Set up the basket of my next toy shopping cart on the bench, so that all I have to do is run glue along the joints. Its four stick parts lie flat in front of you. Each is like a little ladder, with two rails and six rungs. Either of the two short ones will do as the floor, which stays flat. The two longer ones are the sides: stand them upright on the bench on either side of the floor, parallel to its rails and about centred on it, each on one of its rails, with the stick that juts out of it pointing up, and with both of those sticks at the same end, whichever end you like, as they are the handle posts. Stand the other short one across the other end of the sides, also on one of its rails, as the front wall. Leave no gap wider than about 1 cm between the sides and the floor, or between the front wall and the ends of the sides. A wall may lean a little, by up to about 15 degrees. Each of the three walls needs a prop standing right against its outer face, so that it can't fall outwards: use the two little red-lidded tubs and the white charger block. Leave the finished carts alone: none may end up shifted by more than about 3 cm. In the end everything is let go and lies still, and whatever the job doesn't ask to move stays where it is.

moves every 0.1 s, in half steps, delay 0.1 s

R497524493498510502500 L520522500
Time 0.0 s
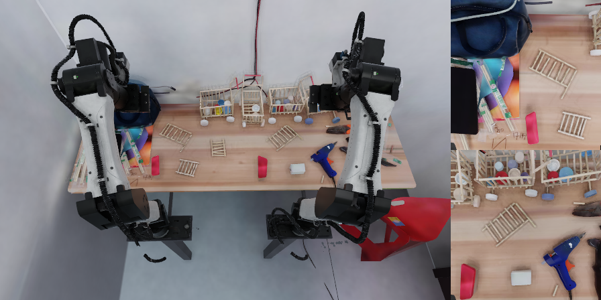C562 R573649370500587549600500500094 L434647370500587549600498505094

R493550487497520505500 L543542500
R490564481497528505491 L559556499502500498495
R491552483503534504491 L560542503510496500495
R496538491507536503494 L553532508516492499500
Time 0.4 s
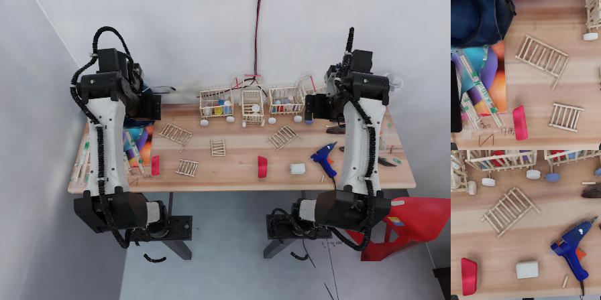C562 R571661366500591542600504492086 L444659368503591542600496500090

R503530493509538502495 L551532513518490499500
R504526497507540503500 L552536514518490499500
R504526497507540503500 L554538514518490497500
R504512501509532502500 L534516516518490497500
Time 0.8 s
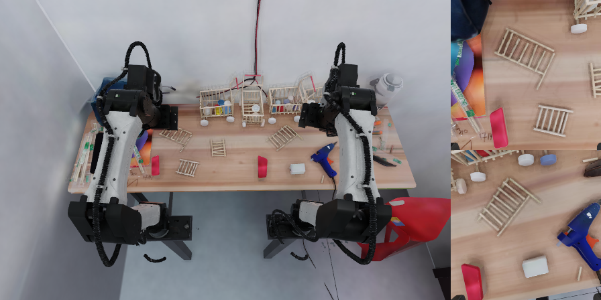C562 R570668364504592540597506476082 L454669367504590543600496499090

R506510499509532502500 L534514518518488497494
R506508499509534502500 L540520519518490497494
R501516496507536503500 L556536514515492495500
R503510495507528503500 L537520511513492495500
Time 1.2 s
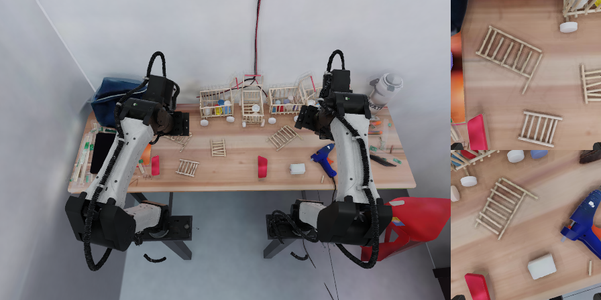C562 R569672363507592538592508463082 L462677367504590544600496500084

R505510495507530503494 L536518516515490493500
R505510495507532503494 L542522518517490493500
R503518493505536503500 L558540513515494493500
R503510495506528501500 L541522514513492495500
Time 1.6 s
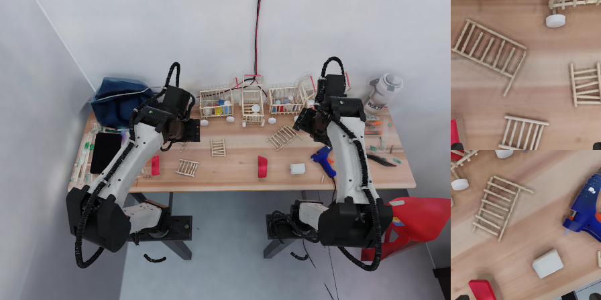C562 R568676362509593536587511451077 L469684367505589545600494500084

R505514495507532503500 L541522521515490493495
R505518495507538505500 L545530524513490493495
R505518493507536505500 L544536518509494496500
R502524491507542505495 L546540516507494497500
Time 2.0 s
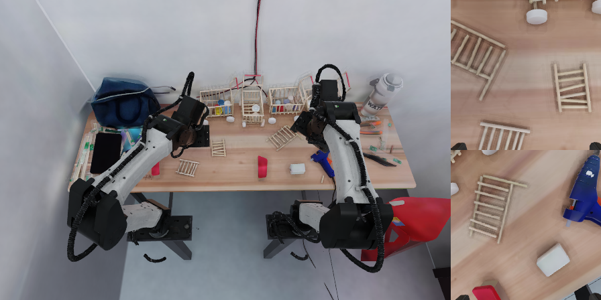C562 R567681360511594533578513439077 L476691367507588546600493500080

R502526491509546506495 L549536519511492494500
R500534490510552508494 L552542516511492494500
R502536491510556508500 L552544516509492496500
R502538491512558510495 L546534518511492496500
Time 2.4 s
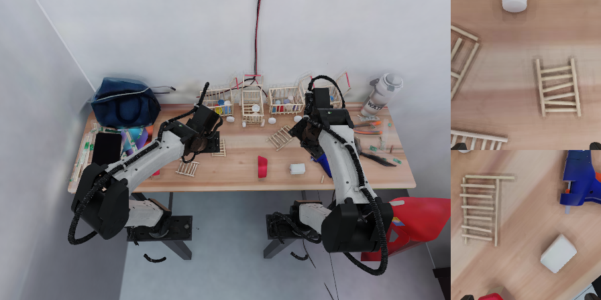C562 R566688358513594531563516424070 L484699367507588547600492500080

R502538491514560510500 L541526521511492496500
R502540491516556507495 L532520518511492496495
R502540491515550505500 L530518517509492496495
R503538493515544503495 L527520513507494497500
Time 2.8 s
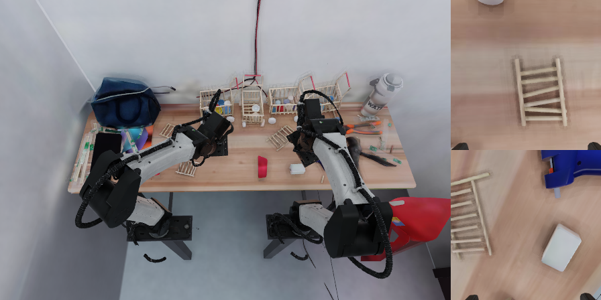C562 R564697355515595529542521412064 L490704368508587548600491501076

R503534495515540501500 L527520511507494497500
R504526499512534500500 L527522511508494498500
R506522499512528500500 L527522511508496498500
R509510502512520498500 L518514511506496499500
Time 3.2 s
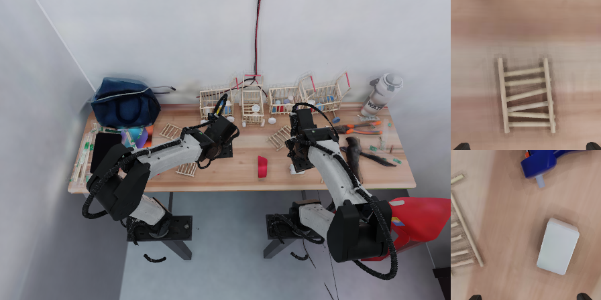C562 R563703353517594529528524407061 L494708368508587549599490501076

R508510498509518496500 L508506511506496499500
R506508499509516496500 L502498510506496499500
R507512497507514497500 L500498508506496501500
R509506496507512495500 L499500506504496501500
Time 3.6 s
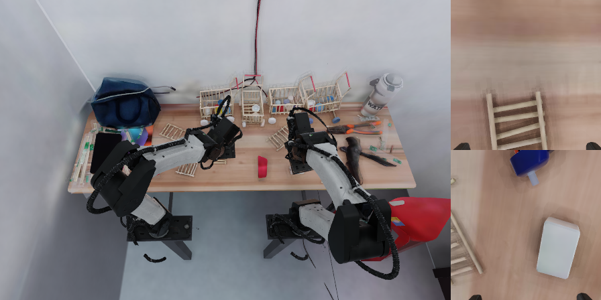C562 R562706353517594530521526406061 L495709368509586549599489502076

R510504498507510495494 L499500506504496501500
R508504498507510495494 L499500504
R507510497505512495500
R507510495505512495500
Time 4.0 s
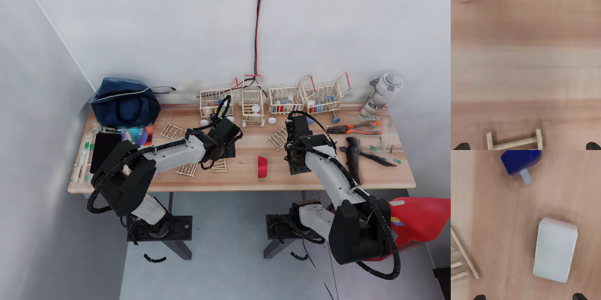C562 R562708353518594530518527405056 L495708369508586551599489503076

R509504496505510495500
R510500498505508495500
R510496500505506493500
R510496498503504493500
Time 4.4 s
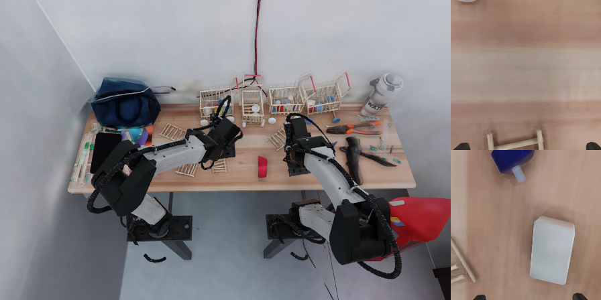C562 R562709352518594530515528405056 L495708369508585551599489503076

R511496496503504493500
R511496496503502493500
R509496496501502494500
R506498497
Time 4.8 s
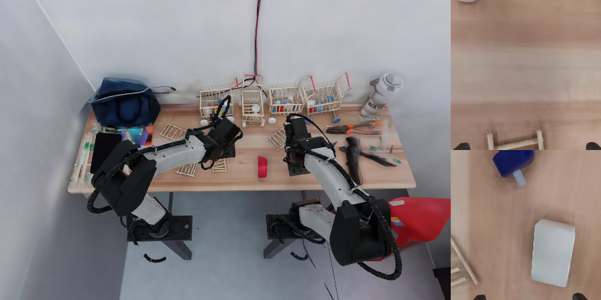C562 R563709353520593532515529405056 L495709369508585551599489503076

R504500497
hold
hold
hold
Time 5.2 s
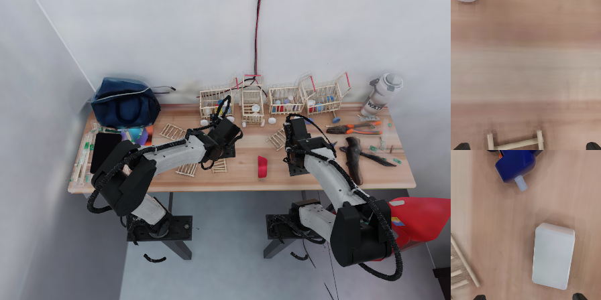C562 R563709353521592532515529406056 L495709369508585551599489503076

hold
L501502473500500498500
L503502451501500496500
L501498451501500494500
L501480461506498489500
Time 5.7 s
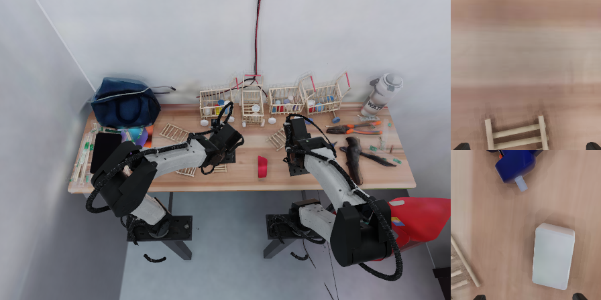C562 R563709353521592532515529406056 L495712362508587549600491501076

L499472472508494488500
L500478467506496491500
L498482470505496493500
L493486477503496495500
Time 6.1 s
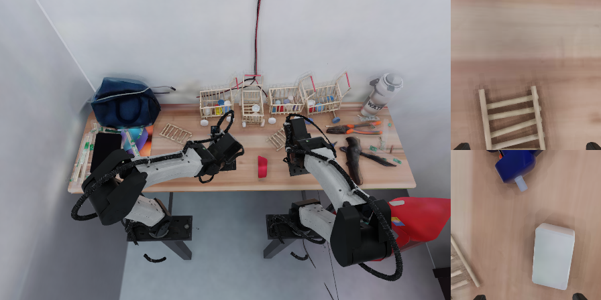C562 R563709353521592532515529406056 L497711357512585551599486500076

L490486480501494496500
L490486480
L490486480
L488488478502496500500
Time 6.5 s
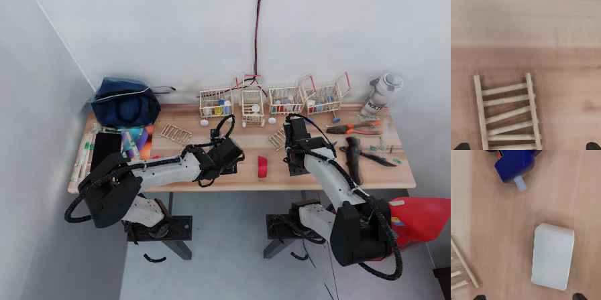C562 R563709353521592532515529405056 L498710355514585552599483501076

L484492481
L481492485
L482490493
L483490495
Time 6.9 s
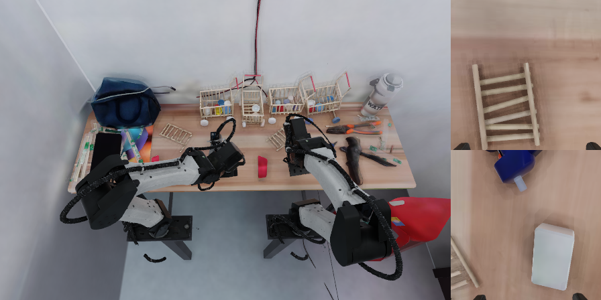C562 R563709353522592532515529405056 L498710353514584552598482501076

L485490495
L485490495
L487492496
L491496498
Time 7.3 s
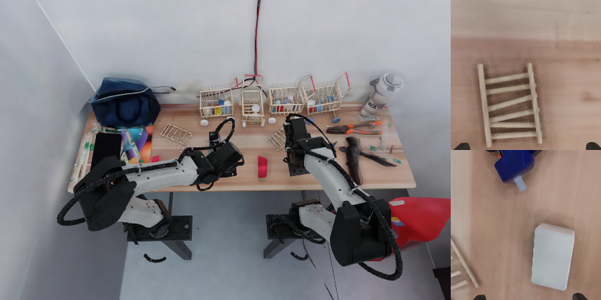C562 R563709353522592532515529405056 L497709353514584553598482502076

L493500497
hold
hold
hold
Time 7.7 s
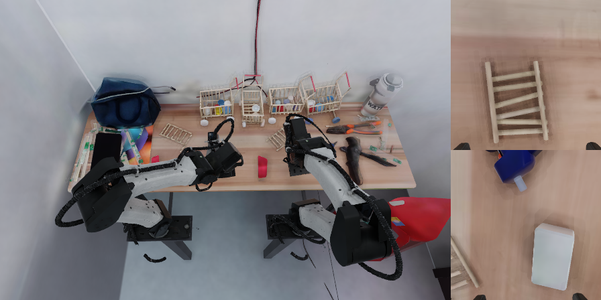C562 R563709353522592532515529405056 L495709352512584552599484503076

hold
L503518514493492507500
L503536526487484515500
L503548534483484519500
L503546538485484517500
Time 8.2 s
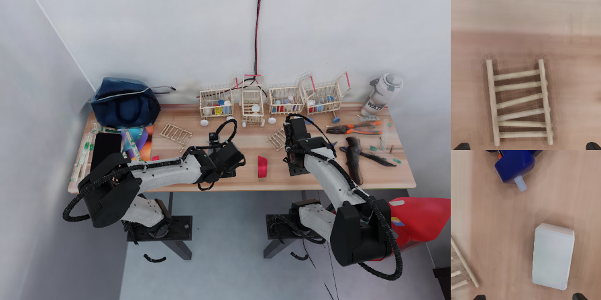C562 R563709353521592532515529405056 L495714354504588548599491507076

L500532533490488512500
L503526528492490510500
L505518524495494505500
L504514520497494505500
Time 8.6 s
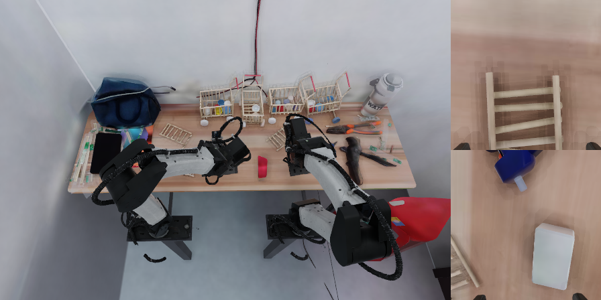C562 R563709353522592532515529405056 L495719357497590544599497512076

L503510516496496503500
L507508515
L507506515
L507508515496496503500
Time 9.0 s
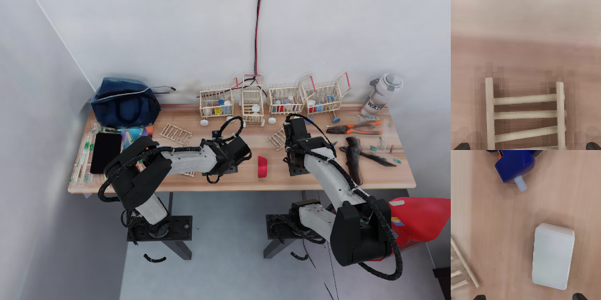C562 R563709353522592532515529405056 L495719357496590543599498513076

R505514495490502500500 L505508515496496503494
R511528492479504498500 L505508515496496503494
R512538489473506497500 L502508512498496502468
R514540489471506495500 L502508510498498502471
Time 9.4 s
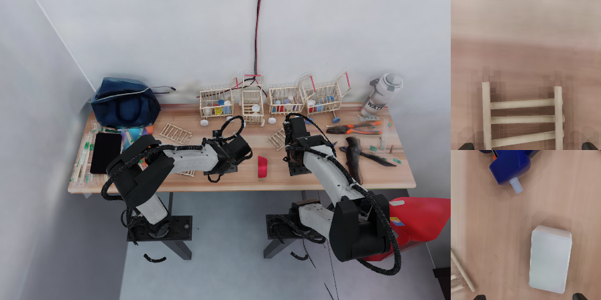C562 R564711352523594526514524404056 L495720358495590543599499514064

R513536491475506497500 L504506509498498502485
R511528496477506498500 L504506509498498502492
R509526496481504498500 L502496508500498498492
R509524496482504499500 L499486504503498495492
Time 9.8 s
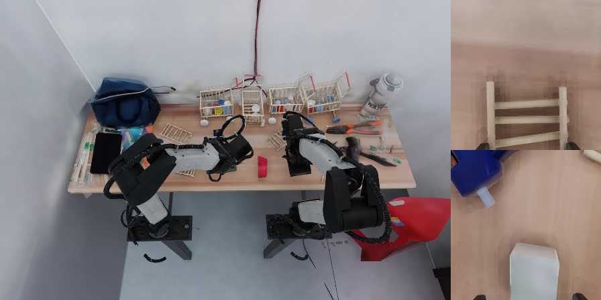C562 R566717351526596511511508401056 L496720359495590543599499514050

R509522494484504499500 L500472502506494491490
R509522496484504499500 L506460499508492486490
R505516495490502500500 L510456498510480486490
R503510493494500499500 L515458495508472488490
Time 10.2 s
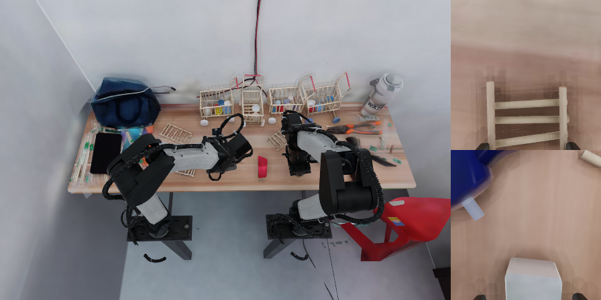C562 R567720351527596502508500400056 L495718359495590544598496518050

R501504494 L517470495504460491490
R501502494 L519482492499454496490
R501502494 L510506488494454503490
R501502494 L503520483491456508490
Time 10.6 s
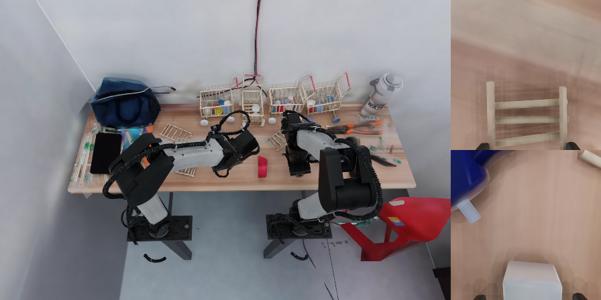C562 R567720351527596501508499400056 L499714361492589545593490536050

R501502494 L494516481493470507490
R501502494 L493512483493480507490
R501502494 L491510487495488507490
R501502494 L496512489496494509490
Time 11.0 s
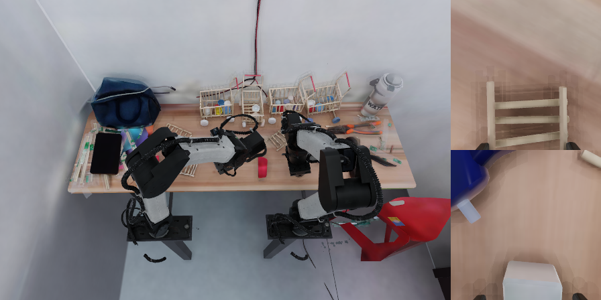C562 R567720351527596501508499400056 L500717360483590540586493551050

R501502494 L496516489496496509490
R501502494 L496516489494498509490
R501502496 L498512488494498509490
R501502494 L498508490496500509490
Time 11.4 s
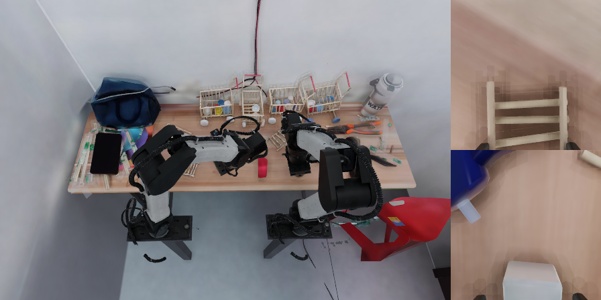C562 R567720351527596501508499400056 L499719359480590538584496553050

R501502496 L498504488497502507490
R501502496 L496502489497502507490
R501502496 L496500489497502507490
R501502496 L496500489497502507490
R501502496 L496500489497502507490
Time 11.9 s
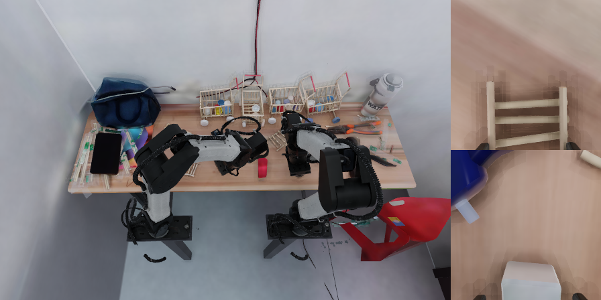C562 R567720351527596501508498400056 L500719359479591537584497554050

L496500491
L497500494
L497500496
hold
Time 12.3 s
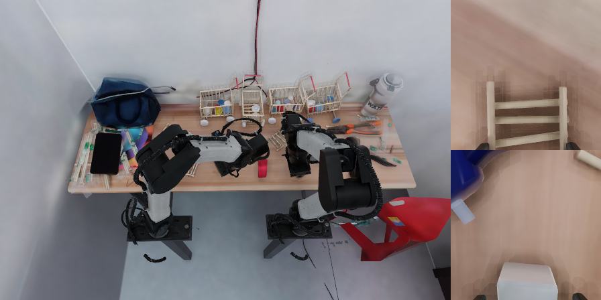C562 R567721350527596500508498400056 L499720358477590536585500553050

hold
hold
hold
R500500502500500500464 L500502500
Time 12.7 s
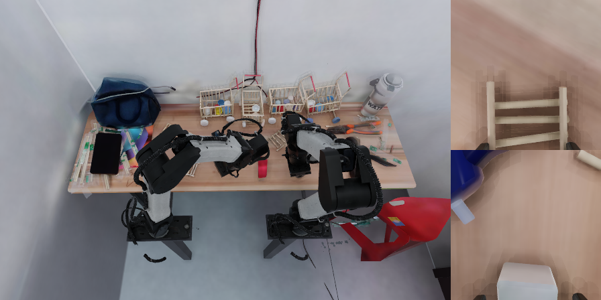C562 R567721350527596500508498400056 L499720358477590536585500553050

R498500502500500500464
R498500502500500500481 L500504500500502500525
R498500502500500500489 L500504500500502500525
R498498502500500502489 L500504500500502500517
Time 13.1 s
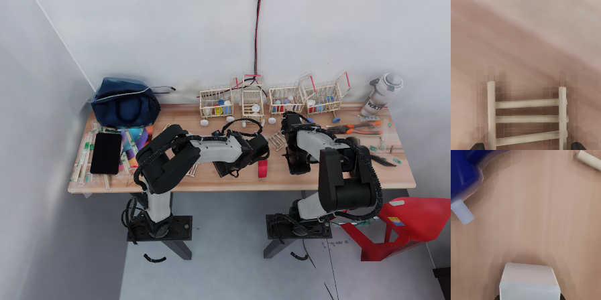C562 R567721350527596500508498400031 L499720358477590536585500553065

R498498502500500500489 L500502500
R499488504506500501490 L500492500501502496500
R499478504515500503490 L500480500505502493500
R493464505523500504490 L500458500508502486500
R487452507529500505490 L498434500510504480500
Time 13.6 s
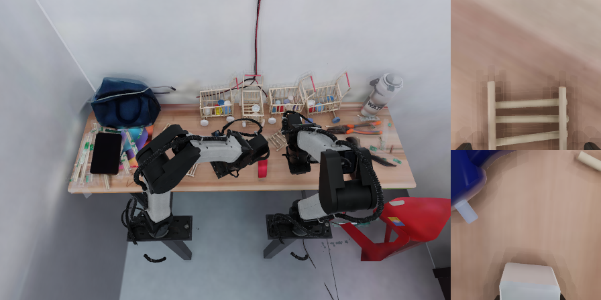C562 R567718351527596505508503400031 L499719358477590537585499553073

R465446509525496503490 L492412500507510474500
R445442511519494502490 L481406498501518475500
R427444514511494502490 L462428491488526482500
R423438525509498502490 L442456485478530490500
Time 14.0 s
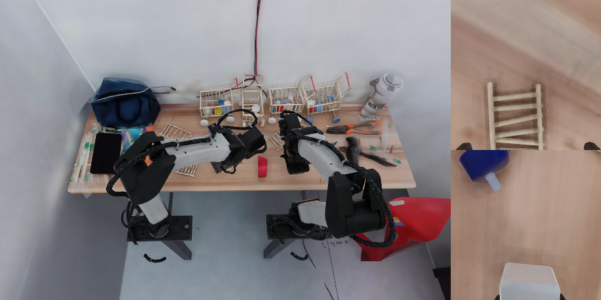C562 R560711351524596515516512402031 L499704360491590544586485548073

R428442526508502500490 L437476480472534493500
R429460522502500500490 L430490473471538495500
R430470518499498496490 L425494472472540493500
R428474520499496496490 L419498471472542491500
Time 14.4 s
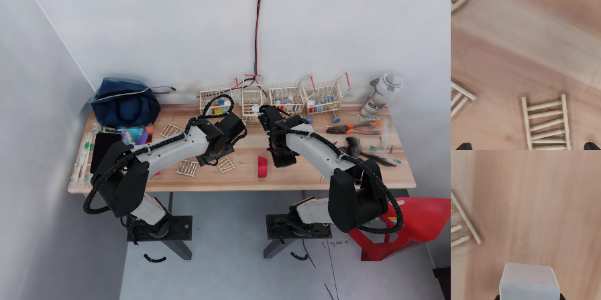C562 R547705355521596517522512403031 L486701360495594534591490541073

R448478518 L450498473480534490500
R448484518502496498490 L454498474480536490500
R443488519502492498490 L450500475480538490500
R423490523500486498490 L430500477478538490500
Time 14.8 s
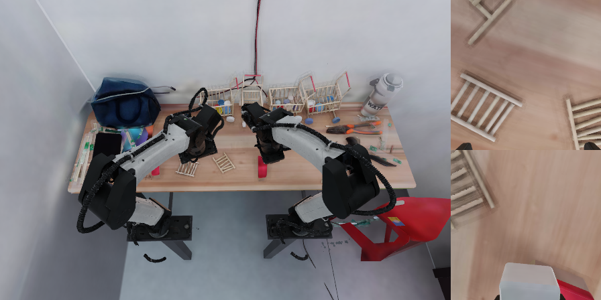C562 R539703356521596516527510404031 L476701359497596526595494532073

R437490522502490500490 L449498477484534489500
R435490521502488500490 L459498475485538487500
R427492520500486498490 L459498475485538487500
R413492523498482498490 L447496478483536487500
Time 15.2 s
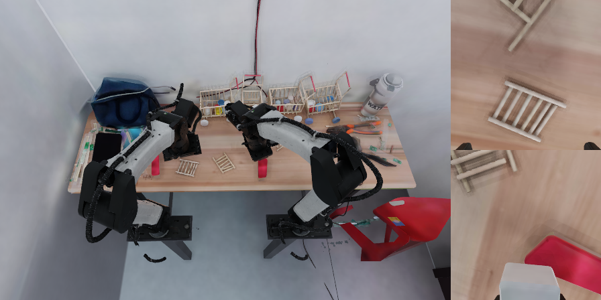C562 R528702359521596517537508407031 L462702358499599516598498521073

R407498524498482498490 L445496478486536489500
R410502519498482498490 L450492481486538489500
R429502514498486500490 L469492488489534488500
R433506511498488500490 L468490494491534487505
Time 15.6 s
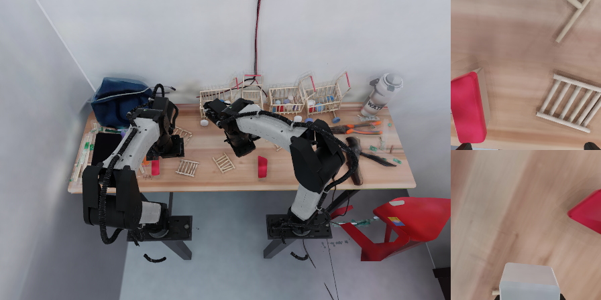C562 R514703363520596518547507412031 L450702355499600506599501511073

R433510511496488499490 L463490497491534487505
R423514515496486499490 L457492498489532488500
R421520513496486499490 L463492499490532490500
R434518509496490501490 L471494497492532489500
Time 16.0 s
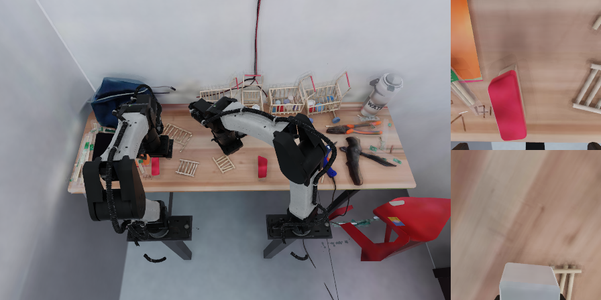C562 R504705365520596518552505415031 L441702354499600499600501500078

R444516507498490500490 L473494497492530491500
R452514503498492500490 L471494497493528493500
R456514504498494500490 L471496499493526495500
R466510503 L482496499497520494500
